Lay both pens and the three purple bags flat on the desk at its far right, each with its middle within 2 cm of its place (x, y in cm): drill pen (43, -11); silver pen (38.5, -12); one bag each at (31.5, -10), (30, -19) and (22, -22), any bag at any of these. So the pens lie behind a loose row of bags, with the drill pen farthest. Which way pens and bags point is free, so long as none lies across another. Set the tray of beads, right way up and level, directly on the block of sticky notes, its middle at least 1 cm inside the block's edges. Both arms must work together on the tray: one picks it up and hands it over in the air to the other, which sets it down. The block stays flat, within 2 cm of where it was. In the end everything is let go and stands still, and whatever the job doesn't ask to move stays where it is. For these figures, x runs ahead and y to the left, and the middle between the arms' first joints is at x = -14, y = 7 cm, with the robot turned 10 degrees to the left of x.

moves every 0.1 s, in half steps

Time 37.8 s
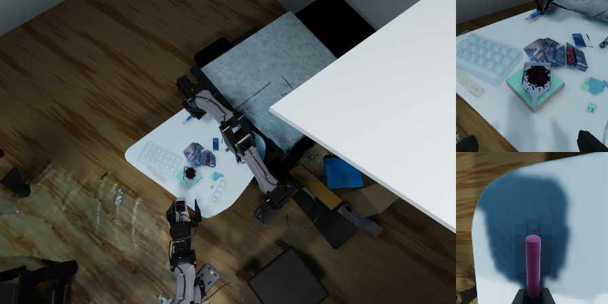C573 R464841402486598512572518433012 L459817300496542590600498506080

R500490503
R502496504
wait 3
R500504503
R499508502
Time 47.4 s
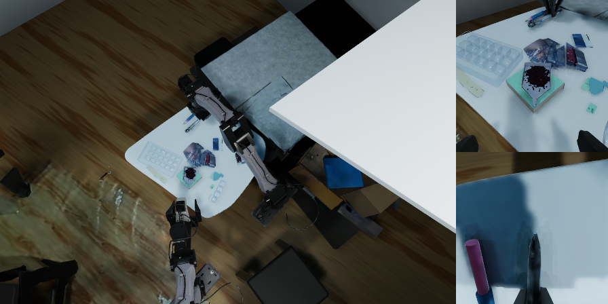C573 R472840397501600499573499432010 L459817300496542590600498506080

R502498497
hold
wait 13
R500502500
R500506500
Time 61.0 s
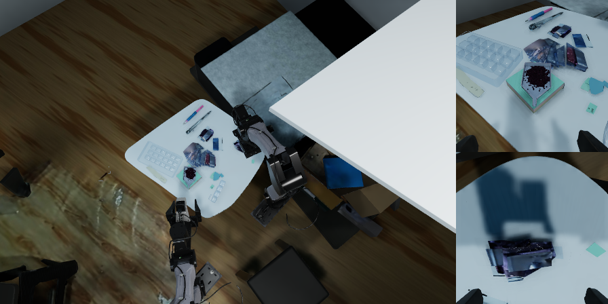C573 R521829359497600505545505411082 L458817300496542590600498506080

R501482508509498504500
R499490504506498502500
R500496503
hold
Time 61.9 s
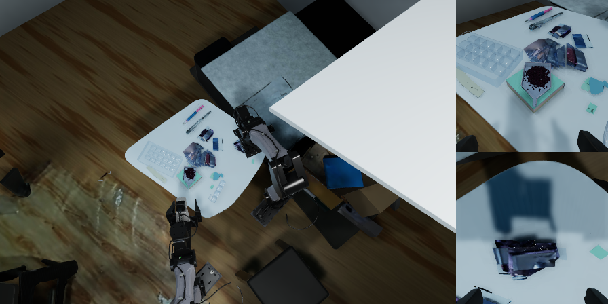C573 R521829360496600508546509412082 L458817300496542590600498506080

R501552506500506500500
R498556506
R498556506
R497546510
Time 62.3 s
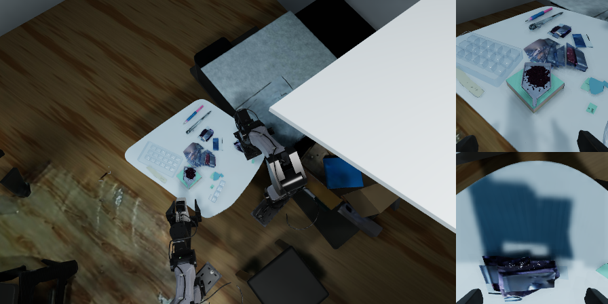C573 R521836359496600508545509411082 L458817300496542590600498506080

R499538509
R497530508498504499495
R499526504497504498495
R500524503497504498494
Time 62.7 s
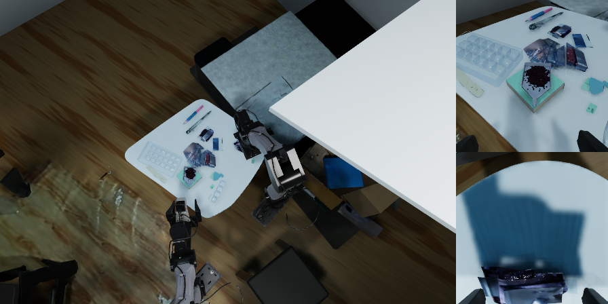C573 R521839361495599510545511411077 L458817300496542590600498506080

R501522498497504498494
R502518497497504498494
R502516497495504496494
R502514497495502496494
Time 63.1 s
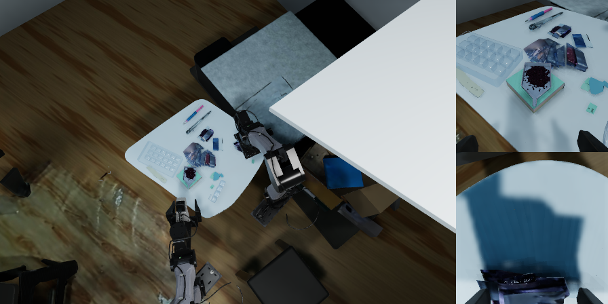C573 R521840361495599510545511411070 L458817300496542590600498506080

R502514497494502498494
R502514497494504498494
R501510498497502498494
R500504500498502499494
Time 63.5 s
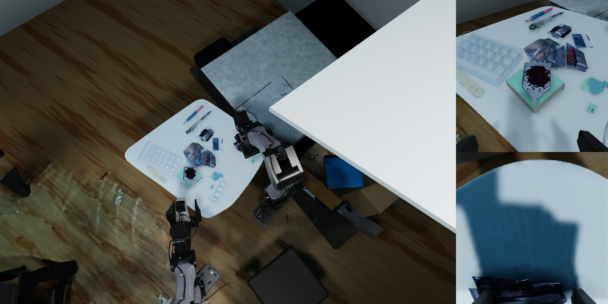C573 R521842360496600508545509411061 L458817300496542590600498506080

R500500503500502500494
R499500502500502500494
R499500502500502500494
R499500502500502500494
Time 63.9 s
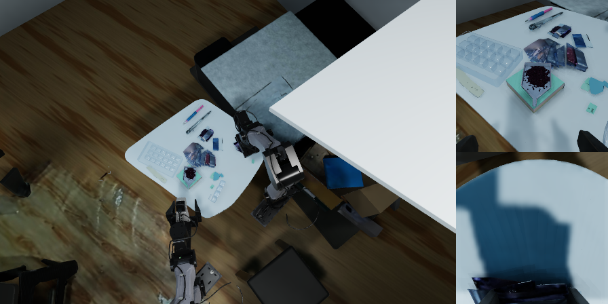C573 R521842360496600508544509411052 L458817300496542590600498506080

R500500503500500500494
R500500503500500500494
R500500503500500500495
R499500502500500500507
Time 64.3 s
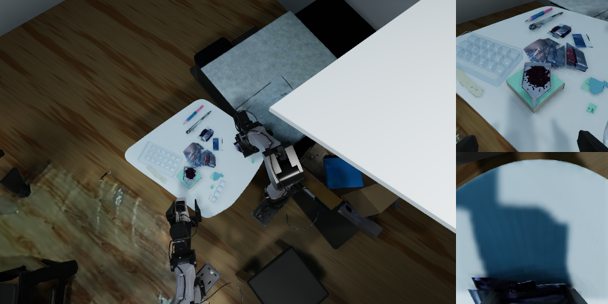C573 R521842360496600508544509411051 L458817300496542590600498506080

R499484502
R500470503
R494442508500492497500
R490416510498484496500
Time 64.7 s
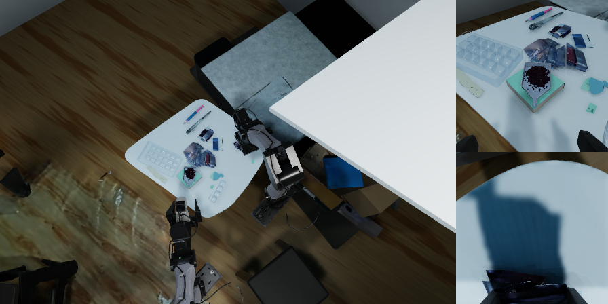C573 R520838363496600509544510411050 L458817300496542590600498506080

R464422536495464494500
R443440555490448490500
R427472563485434487500
R426496557483428483500
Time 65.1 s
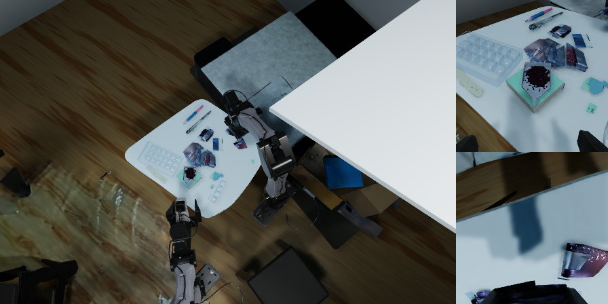C573 R509830378495600509561510422050 L458817300496542590600498506080

R440504545482430484500
R445502542485436487500
R461514526487444488500
R472528512487452488500
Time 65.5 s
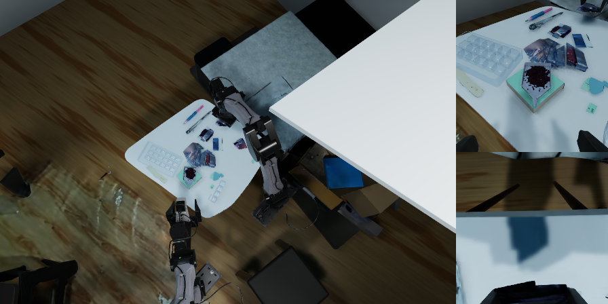C573 R498833389497600504580505441050 L458817300496542590600498506080

R490538490487464491500
R499540484489472492500
R503530482492480494500
R501524486495486496500
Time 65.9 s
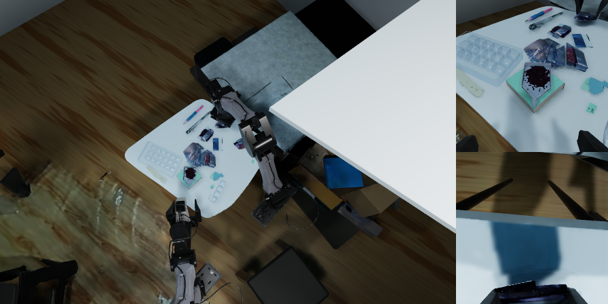C573 R497838390500600500586500449050 L458817300496542590600498506080

R501518486497490498500
R499514487497492498500
R501510488497492498500
R501510488497492498500
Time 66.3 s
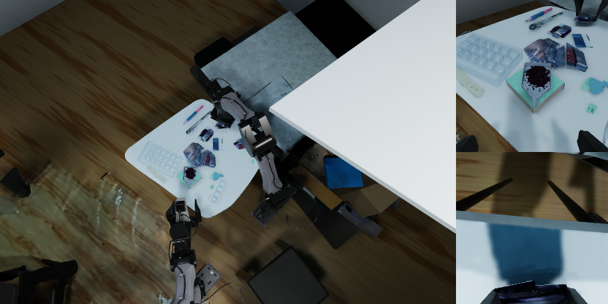C573 R497839389500600500586500450050 L458817300496542590600498506080

R499508487498492496500
R499508487497492498500
R501508488497494498500
R501506491
